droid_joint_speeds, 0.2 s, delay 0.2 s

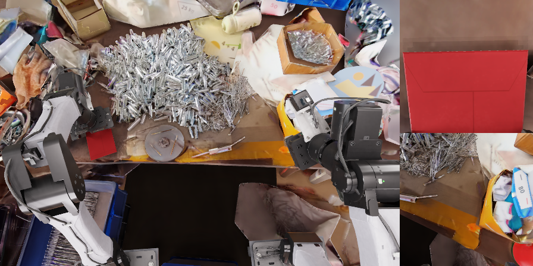R joints -3 57 72 -66 -5 -25, 253 -230 273, 61 6 -79, 34 -92 20, 57. L joints 12 118 85 -47 0 -5, 414 323 29, 16 5 -99, 28 -96 0, 83. Camera 34 10 841, 39 -2 -92, -7 -100 0

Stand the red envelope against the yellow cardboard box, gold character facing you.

[0.37, -0.51, -0.82, 0.77, -0.14, -0.90, 0.39, -0.60, -0.06, 0.21, -0.57, 0.06, -1.17, 0.13]
